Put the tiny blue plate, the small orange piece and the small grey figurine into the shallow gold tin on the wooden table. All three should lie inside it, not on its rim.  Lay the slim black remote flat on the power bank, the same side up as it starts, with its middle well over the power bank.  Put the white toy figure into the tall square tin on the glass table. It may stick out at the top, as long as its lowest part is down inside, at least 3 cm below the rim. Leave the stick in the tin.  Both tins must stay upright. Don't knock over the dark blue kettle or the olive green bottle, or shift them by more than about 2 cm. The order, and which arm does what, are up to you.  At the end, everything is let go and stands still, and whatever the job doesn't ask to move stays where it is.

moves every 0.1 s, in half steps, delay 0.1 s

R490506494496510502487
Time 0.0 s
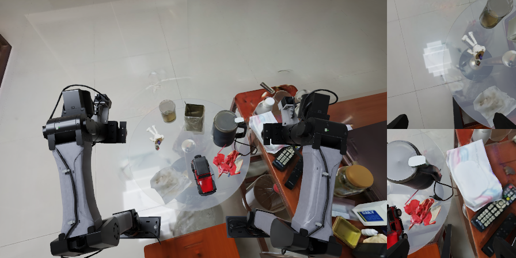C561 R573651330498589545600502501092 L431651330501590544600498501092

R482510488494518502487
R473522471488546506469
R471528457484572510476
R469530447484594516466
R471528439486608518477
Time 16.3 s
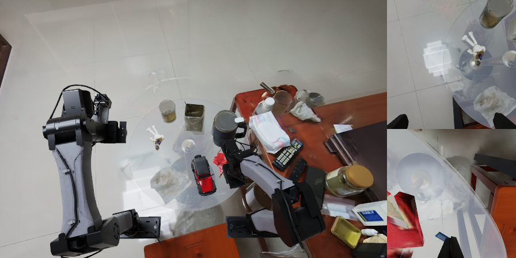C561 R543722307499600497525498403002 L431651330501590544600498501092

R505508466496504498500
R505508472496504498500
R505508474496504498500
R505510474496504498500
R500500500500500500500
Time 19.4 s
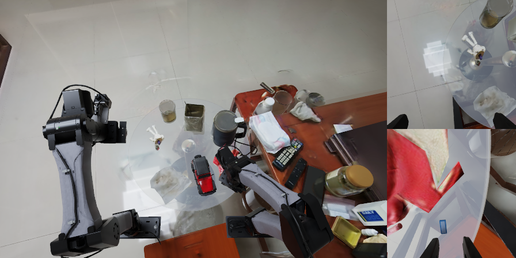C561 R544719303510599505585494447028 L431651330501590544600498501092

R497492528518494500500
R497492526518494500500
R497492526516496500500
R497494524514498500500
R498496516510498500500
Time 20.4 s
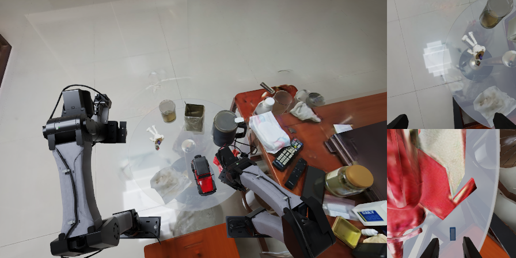C561 R544718307510599514586499450028 L431651330501590544600498501092

hold
R500506494
R502510492
R502512490
R500514494
R498514498
R498512502
R498514502
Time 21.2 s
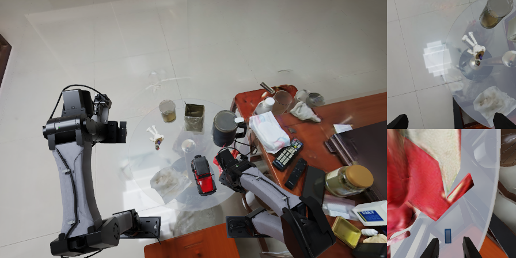C561 R544721305510599513587498450028 L431651330501590544600498501092

R498518502
R500518500
R500520500
R500500500500500500500
R500500500
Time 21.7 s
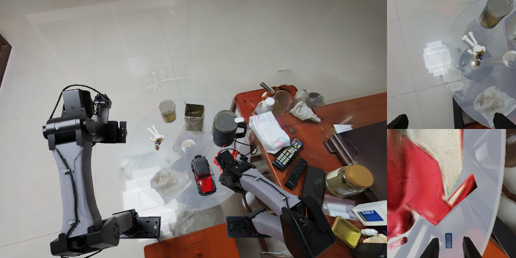C561 R544722306509598515587499450028 L431651330501590544600498501092

R500498500
hold
R500500502
hold
R498500502500500500495
R498500502500500500495
R500500502500500500495
R500500502500500500495
R500500502500500500495
R500500502500500500495
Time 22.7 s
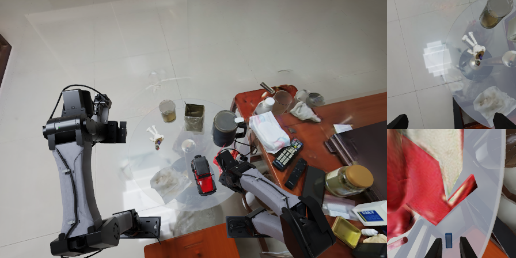C561 R544722306509598515587499450019 L431651330501590544600498501092

R500500502500500500495
R500500500500500500495
R500500500500500500495
R500500500500500500495
R500500500500500500495
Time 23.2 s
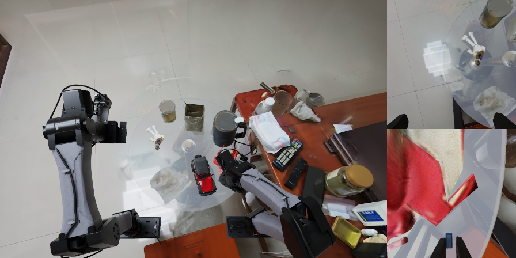C561 R544722306509598515587499450012 L431651330501590544600498501092

R500500500500500500495
R500500500500500500495
R500500500500500500495
R500500500500500500495
R500500500500500500495
R500488500500500500509
R500476500
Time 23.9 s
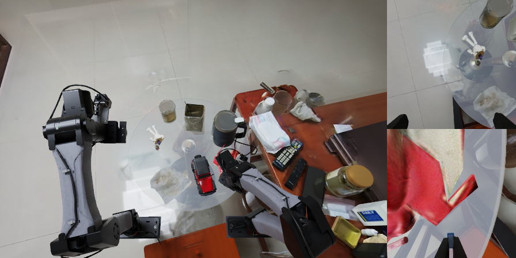C561 R544722306509598515587499450006 L431651330501590544600498501092

R500448500
R500424500
R502436494
R508464484
R513490474492500496500
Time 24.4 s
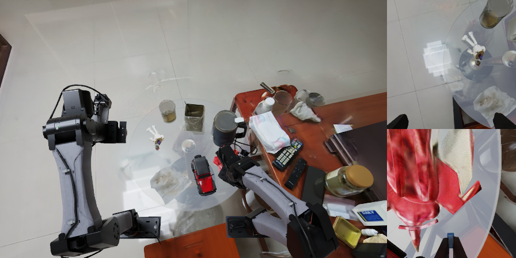C561 R542713309507598519587503451007 L431651330501590544600498501092

R512496478492500496500
R508494484
R506494486
R504494490
R502494494
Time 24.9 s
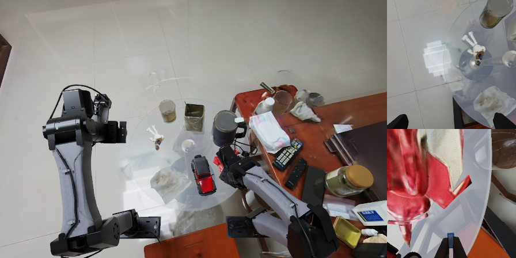C561 R544713306509598515587499451007 L431651330501590544600498501092

R500496498
hold
R498498502
R498498504
R498498504
R498498504
hold
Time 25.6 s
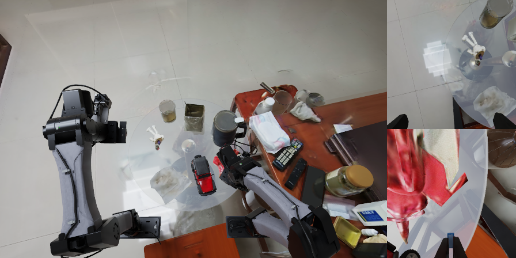C561 R544712306509598515587499451007 L431651330501590544600498501092

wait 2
R502472500502508500500
R504442500504516498500
R530406489502522494500
R561388469496526486500
R597400458492520484500
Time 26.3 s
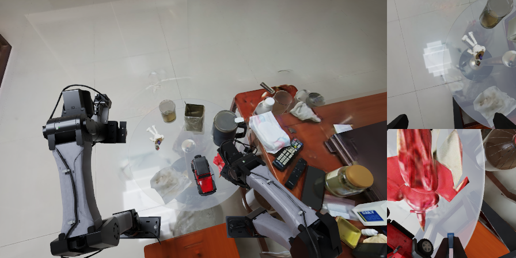C561 R544699308509598520584503446007 L431651330501590544600498501092

R623418455488512482500
R623448457488508486500
R607462464490504488500
R589472476492502492500
R580474482496504496500
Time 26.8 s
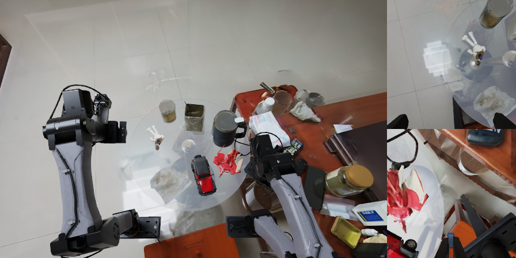C561 R565685304517597518575499434007 L431651330501590544600498501092

R578474484500504498500
R570474486502504500500
R566474483504504500500
R566474483504504500500
R566476483506506500500
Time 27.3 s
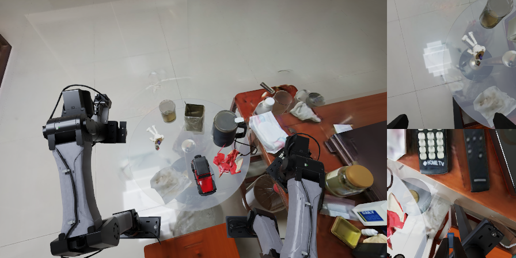C561 R585679299523596516564497423007 L431651330501590544600498501092

R564476479508506500500
R565478477508506498500
R569478478508508498500
R546484493508500498500
R548486491508502498500
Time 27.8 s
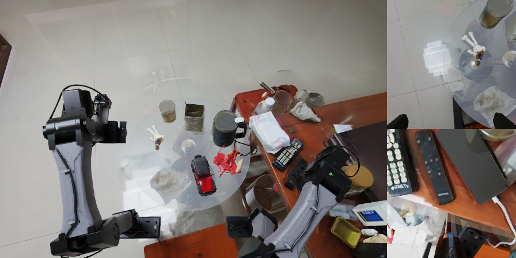C561 R599674291529595515552497415007 L431651330501590544600498501092

R554486485508506498500
R573482474510514496500
R564482485510510494500
R564486483508508494500
R570484480510510492500
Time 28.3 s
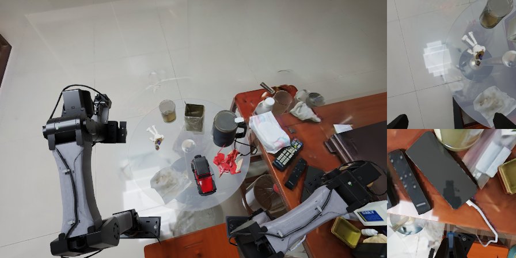C561 R607671283530595512543498410007 L431651330501590544600498501092

R583480468510518490500
R573482478510512488500
R564486481510510490500
R556490481510510492500
R554488479508512492500
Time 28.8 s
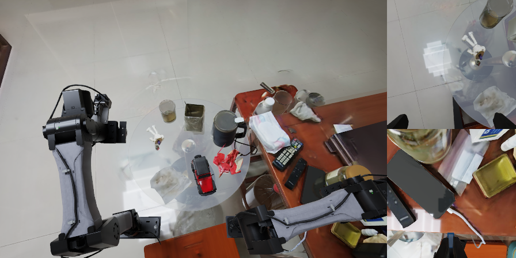C561 R617669274533594508529498404007 L431651330501590544600498501092

R552490483508510492500
R546492489508508492500
R544494493508506492500
R542494497508506492500
R540494499508504492500
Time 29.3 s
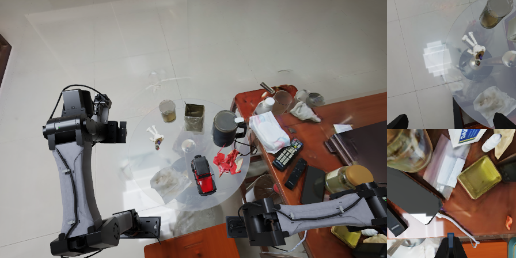C561 R620668269534594505521498402007 L431651330501590544600498501092

R540494499508504492500
R538496497508504492500
R540496497508504492500
R536496501508502492500
R534496505508500492500
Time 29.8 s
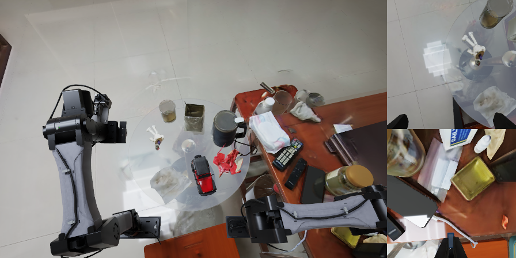C561 R622667267534594504516498401007 L431651330501590544600498501092

R532496509508498492500
R532496509506498492500
R532496511506498492500
R530498509506498492500
R526498509506498494500
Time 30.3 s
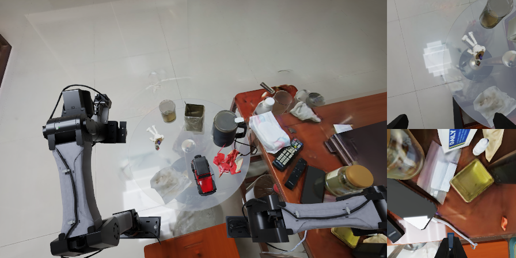C561 R624667267535593505516499401007 L431651330501590544600498501092

R518498506504498494500
R510498504
R504498502
hold
hold
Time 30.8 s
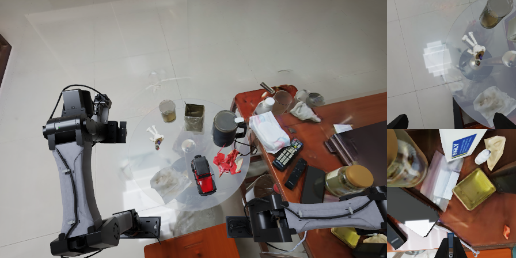C561 R627667268538592507517500402007 L431651330501590544600498501092

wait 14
R516516482502502496500
R535528467502506490500
R557544459502506480500
R571550466503502472500
R581546470503498464500
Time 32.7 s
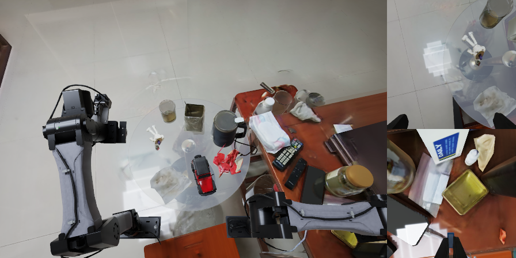C561 R631674261540591505512500401007 L431651330501590544600498501092

R570524480503498466500
R560526485503498468500
R552536489501498470500
R534550493503500476500
R524546497502500480500
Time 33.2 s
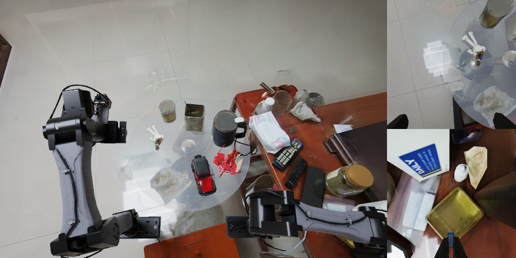C561 R638686257550587505511500401007 L431651330501590544600498501092

R518532500502500482500
R514524502500500484500
R510518502500500488500
R508516502502500490500
R508514502502500490500
